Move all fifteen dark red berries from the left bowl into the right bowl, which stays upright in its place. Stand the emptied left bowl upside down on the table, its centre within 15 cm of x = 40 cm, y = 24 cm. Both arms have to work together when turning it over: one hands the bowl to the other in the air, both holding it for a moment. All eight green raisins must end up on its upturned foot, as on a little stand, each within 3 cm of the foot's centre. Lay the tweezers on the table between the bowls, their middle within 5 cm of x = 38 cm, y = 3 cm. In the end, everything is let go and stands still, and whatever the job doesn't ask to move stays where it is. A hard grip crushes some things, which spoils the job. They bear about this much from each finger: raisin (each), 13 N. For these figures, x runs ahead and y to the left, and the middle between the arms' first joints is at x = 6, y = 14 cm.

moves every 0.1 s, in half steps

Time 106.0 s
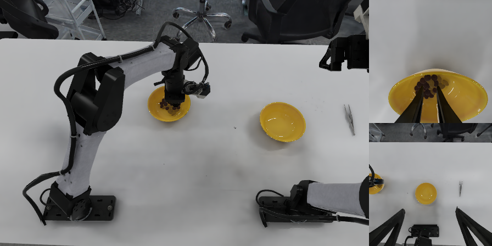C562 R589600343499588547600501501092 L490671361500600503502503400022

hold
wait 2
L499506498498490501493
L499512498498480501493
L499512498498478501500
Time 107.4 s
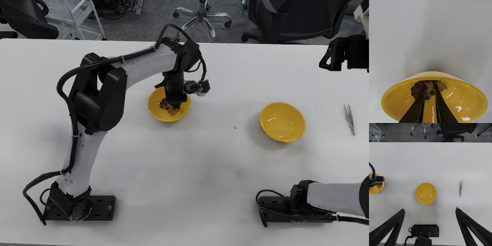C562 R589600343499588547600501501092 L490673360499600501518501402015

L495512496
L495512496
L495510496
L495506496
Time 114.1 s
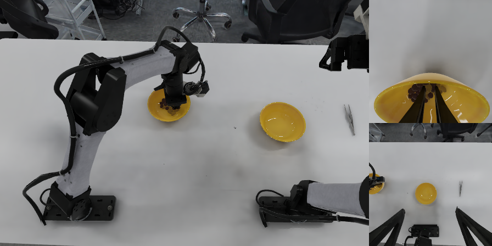C562 R589600343499588547600501501092 L490674360500600502520502402015

L501500502500500493500
hold
hold
hold
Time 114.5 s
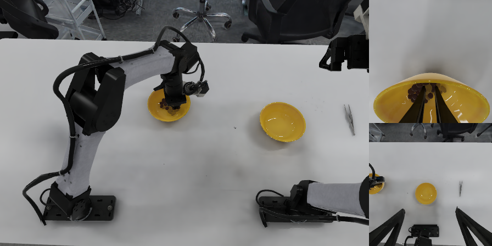C562 R589600343499588547600501501092 L490674360501600502521501402015

hold
L501500502499502496493
L501500502499502496493
hold
hold
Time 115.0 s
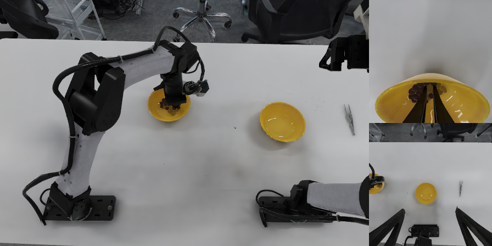C562 R589600343499588547600501501092 L490674360502600502521501402009

hold
hold
L502470503506500495500
L506442508513500490500
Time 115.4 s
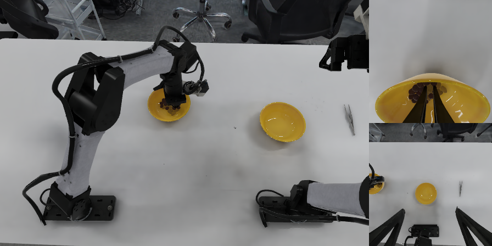C562 R589600343499588547600501501092 L490674360503600502520501402009

L508412511519500486500
L512386519524500482500
L513398520522500483500
L512426516516500488500
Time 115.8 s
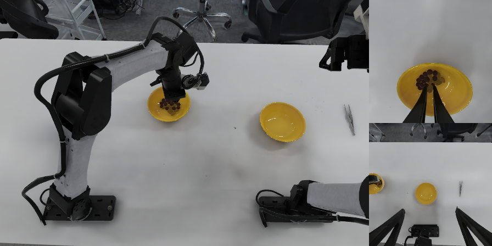C562 R589600343499588547600501501092 L490665361507599508520506402009

L508454511510500493500
L507464510508500494500
L508462511508500494500
L507464510508500494500
L508464511508500494500
L507466510508500494500
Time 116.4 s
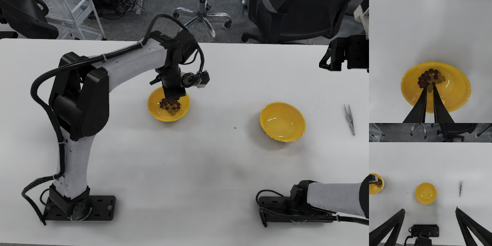C562 R589600343499588547600501501092 L491662362509599511521508403009

L504474509506500495500
L502486503
hold
hold
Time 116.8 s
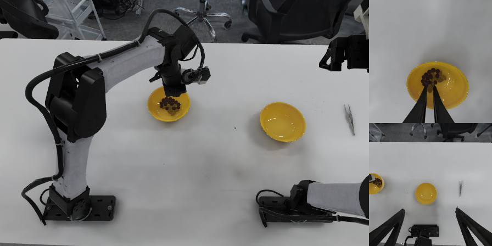C562 R589600343499588547600501501092 L492659362511599513521510403009

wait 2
L468502501497484500500
L438502501496468501500
L440502500494468502500
L435506496494462502500
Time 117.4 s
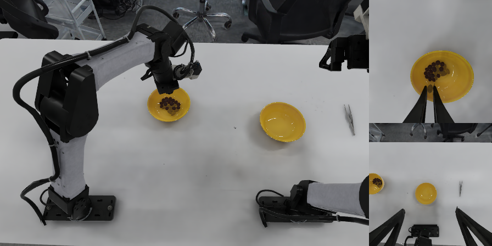C562 R589600343499588547600501501092 L485657364510599513532510406009

L426514491492458503500
L437516489492464503500
L432512496494460505500
L426514495494456505500
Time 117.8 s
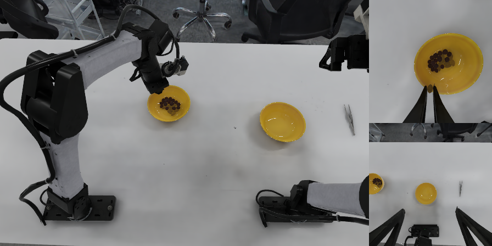C562 R589600343499588547600501501092 L475657364508599512548507413009

L437514492494464505500
L432518493494460505500
L428522491492458506500
L424536492490456507500
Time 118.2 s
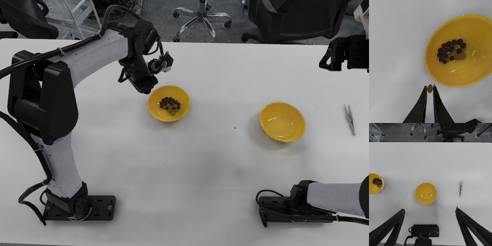C562 R589600343499588547600501501092 L466657364506599511562505422009

L428546494489460508500
L447560492487468510500
L462568489487476510500
L473570488486484511500
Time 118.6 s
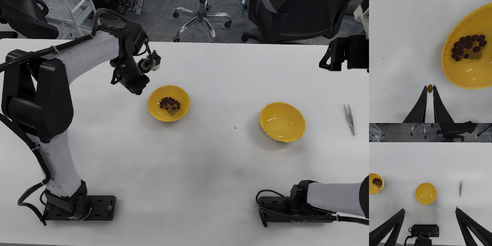C562 R589600343499588547600501501092 L458661365504600509575503433009

L478578484483488510500
L481580484483492510500
L482576483484494509500
L484568482484494509500
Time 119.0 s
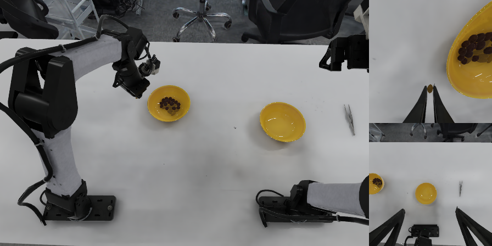C562 R589600343499588547600501501092 L457667365502600506576502435009

L486564481486494511500
L487562482487494510500
L487562482487494510500
L486562481486496511500
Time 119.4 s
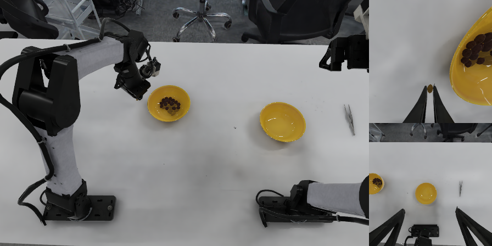C562 R589600343499588547600501501092 L457669365502600504576501435009

L486560481487496510500
L486552481489496508500
L486546481489496508500
L486544481489496508500
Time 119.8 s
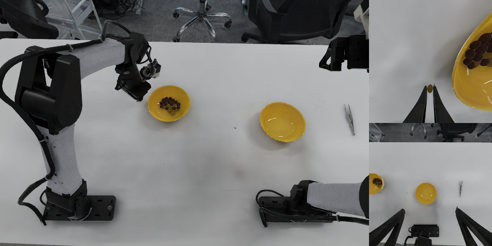C562 R589600343499588547600501501092 L457671365502600503576501435009

L486544481489496508500
L486544481489496508500
L488536484490496507500
L491520492496498505500
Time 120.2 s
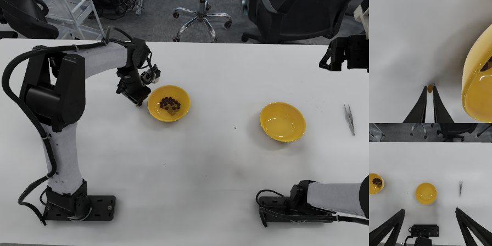C562 R589600343499588547600501501092 L455676363499600498577500436009

L496506498
hold
hold
hold
L499500498500500500505
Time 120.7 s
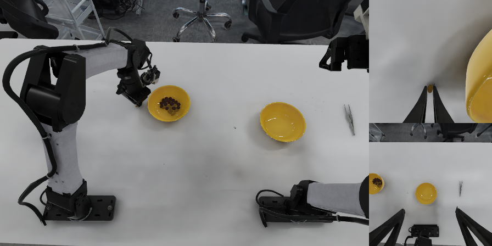C562 R589600343499588547600501501092 L455677363498600499577501437010

L499500498500500500505
hold
L502496503
L502496503
L502496503
L506462511509500496500
L508428517520500493500
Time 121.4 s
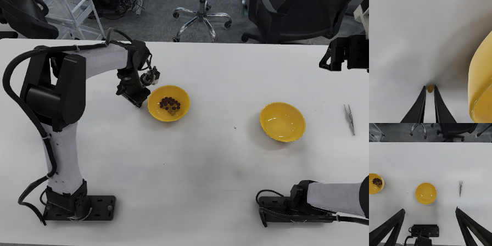C562 R589600343499588547600501501092 L455677362497600498577501437013

L511396524529500489500
L513376528535500487500
L528396517526502491500
L540426507515504494500
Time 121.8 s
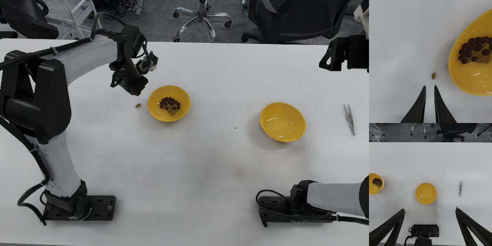C562 R589600343499588547600501501092 L456662366502599513578506438013

L564454499505506496500
L586466496500510497500
L583476498500508497500
L582496496497506500500
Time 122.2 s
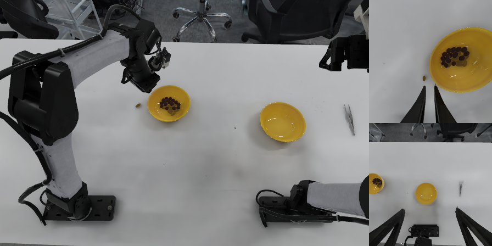C562 R589600343499588547600501501092 L468657365504599513575506434013

L583504491494506502500
L586504491494508502500
L584512492492508503500
L575520494492506503500
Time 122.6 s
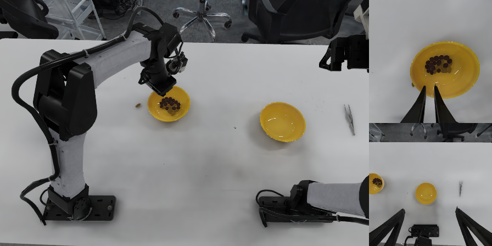C562 R589600343499588547600501501092 L480660363502600508571504430013

L564524495494504502500
L542530496494502502500
L526528498
L517526500496500501500
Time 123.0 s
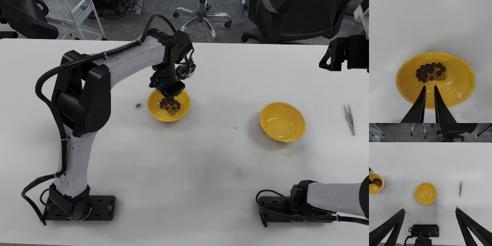C562 R589600343499588547600501501092 L485665362500600504571503430013

L516524498
L517524500496502501500
L519522498
L519520498
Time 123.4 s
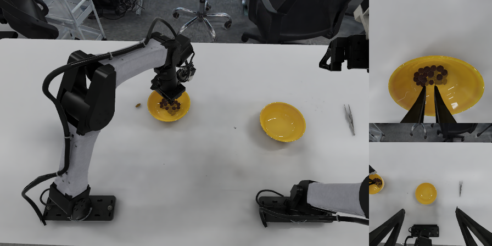C562 R589600343499588547600501501092 L485669362498600502571502430013

L520516500499504498500
L519518498497504500500
L518516497
L516510498
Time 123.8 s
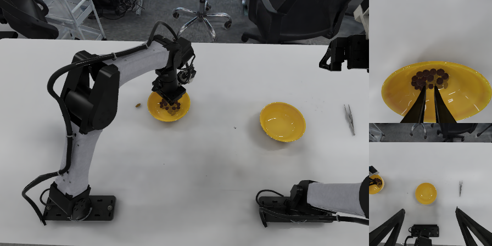C562 R589600343499588547600501501092 L485671361498600500571502430013

L518500501
L518500501
L518498501
L518498501
L516500501
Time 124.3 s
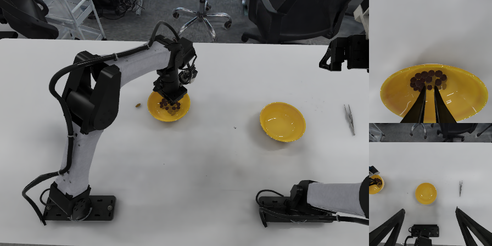C562 R589600343499588547600501501092 L486671361498600501571502429013

L508500501
hold
hold
hold
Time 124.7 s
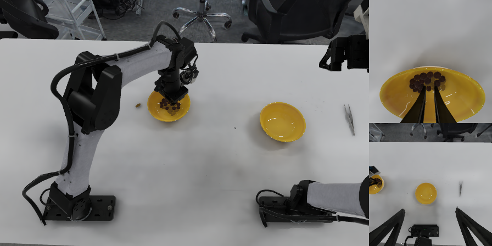C562 R589600343499588547600501501092 L487671362498600501570502429013

hold
hold
L504502495500500500492
L507504492498500501492
L504510492
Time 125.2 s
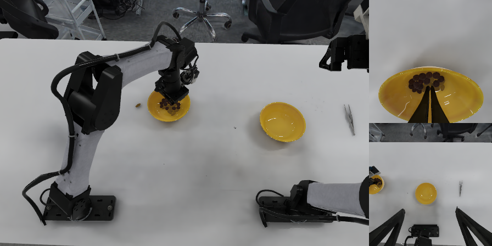C562 R589600343499588547600501501092 L487672361498600501570502428001

L504516495
L499518496
L496520495
L494516492495498504500
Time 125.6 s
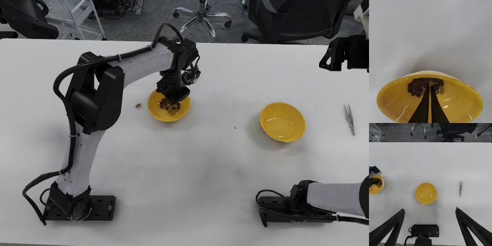C562 R589600343499588547600501501092 L489673362499600502569502428001

L493516488494498505500
L492514489495498504500
L494506492
L496504491
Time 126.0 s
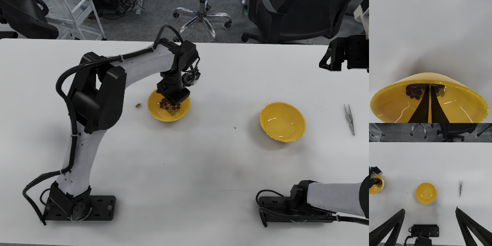C562 R589600343499588547600501501092 L488674362498600501570502428001

L494504489
L494504492
L494504492
L495502494
L495502494
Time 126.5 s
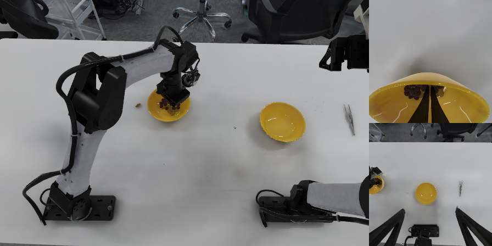C562 R589600343499588547600501501092 L488675361498600500570502429001

hold
hold
hold
hold
L499498498500500500523
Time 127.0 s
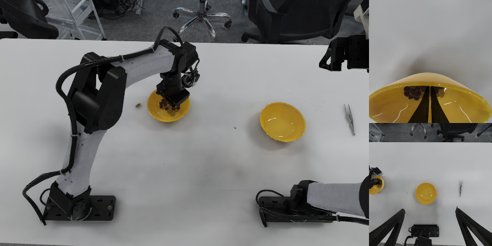C562 R589600343499588547600501501092 L488675361498600500570502429001

L500498500500500500523
L500498500500500500512
hold
hold
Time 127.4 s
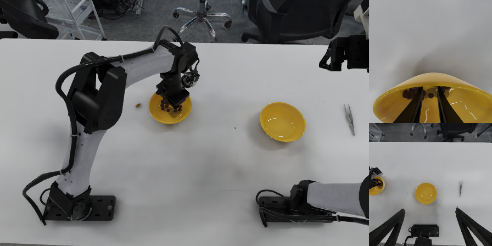C562 R589600343499588547600501501092 L488675361497600500570502429024

hold
L502490503502500499500
L504482505503500498500
L504476505
L501470504505500496500
L502470506506500495500
L503472508506500495500
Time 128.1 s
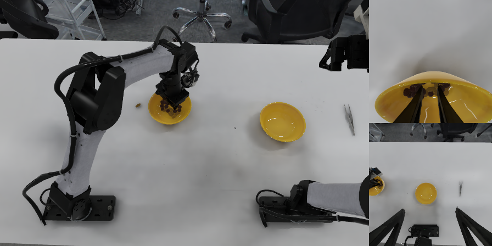C562 R589600343499588547600501501092 L487674360497600500570502429024

L503474508505500496500
L503480508
L503480508505500496500
L504480509505500496500
L504480509505500496500
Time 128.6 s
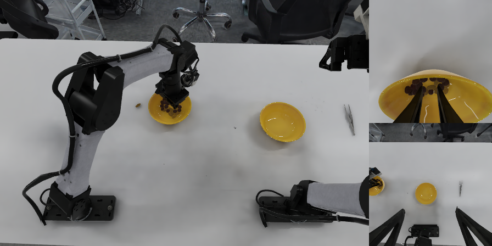C562 R589600343499588547600501501092 L487673360498600500570502429024

L503484508
L503488508
L502492506
L502494506
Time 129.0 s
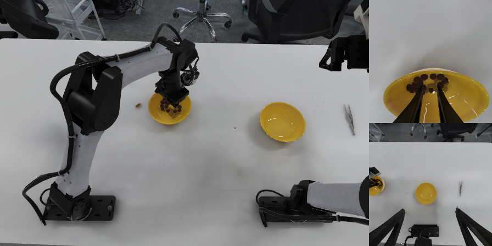C562 R589600343499588547600501501092 L487672361498600501570502429024

L502496506
L502496503
hold
hold
L492496483499508498500
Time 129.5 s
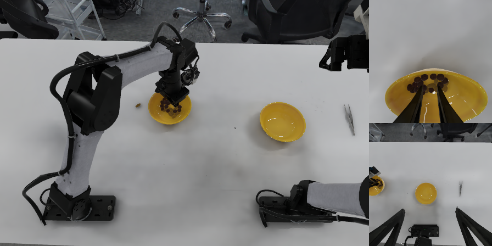C562 R589600343499588547600501501092 L488671361499600502570502429024

L486494468498516497500
L479498456494522499500
L483508460493520500500
L484520465491520502522
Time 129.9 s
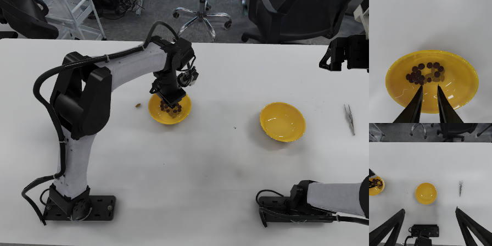C562 R589600343499588547600501501092 L485668357501600501565501424030

L485524466491518502522
L486522468493516500510
L487518470493514500500
L489518471494514502500
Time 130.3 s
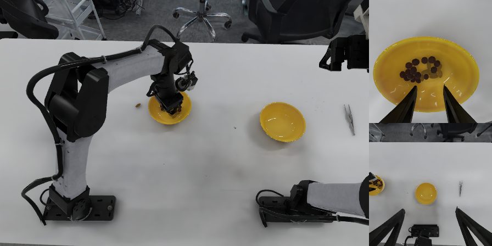C562 R589600343499588547600501501092 L484668353501600499560499420045

L489520471494514502500
L487522470494514502500
L491520474494512502500
L493518480494508502500
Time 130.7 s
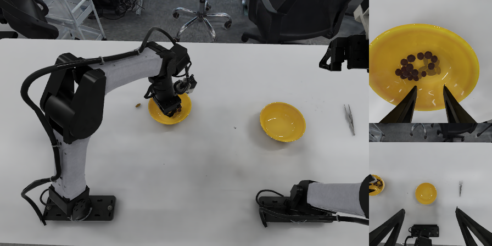C562 R589600343499588547600501501092 L483669351501600499557498418045

L496518485494506502500
L496518485494504502500
L496518485494504502500
L495518486494504502500
L495518486495504504500
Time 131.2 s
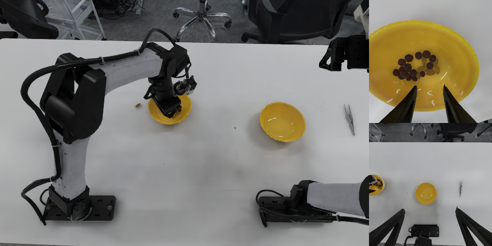C562 R589600343499588547600501501092 L483669351501600498556497417045

L497514490
L498510494
L500506497
L500506500
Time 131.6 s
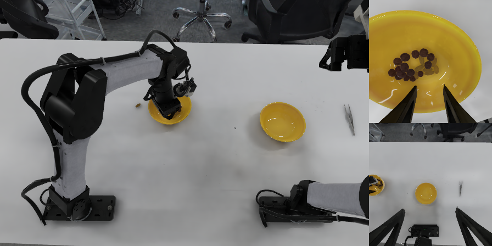C562 R589600343499588547600501501092 L482670349500600496555497416045

L500504500
L500504500
L500504500
L500504500
L498504501
L498504501
L498504501
L498504501
L498504501
L498504501
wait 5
L501502504500496500508
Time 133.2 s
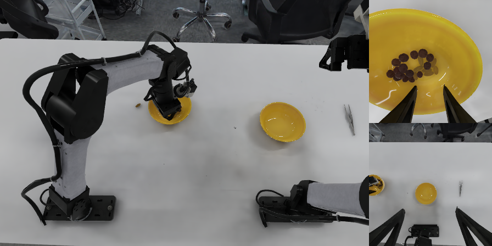C562 R589600343499588547600501501092 L482671349500600496554497416047

L500506507498494501508
L500510507497494502500
L502510509
L503508510
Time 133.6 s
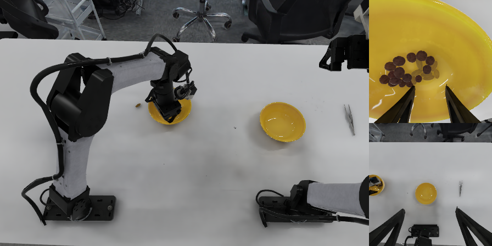C562 R589600343499588547600501501092 L482674349498600494555496416053

L502504509
L502502509
L502498506
L501498504
